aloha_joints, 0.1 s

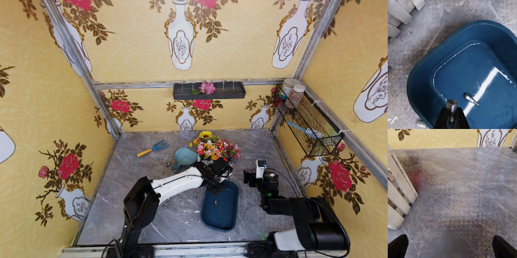R joints -1 84 14 43 -2 2, 350 -306 84, 90 1 -43, 0 -100 -3, 93. L joints -57 117 93 -47 0 0, 260 -88 103, 19 -29 -94, -83 -55 0, 9. Camera -104 13 892, 70 0 -71, -2 -100 -2
[-0.990, 2.033, 1.629, -0.812, 0.001, 0.003, 0.10, -0.011, 1.460, 0.249, 0.755, -0.030, 0.033, 1.00]

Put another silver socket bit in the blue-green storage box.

[-1.026, 2.175, 1.727, -0.868, 0.010, 0.042, 0.00, -0.011, 1.460, 0.249, 0.755, -0.030, 0.033, 1.00]
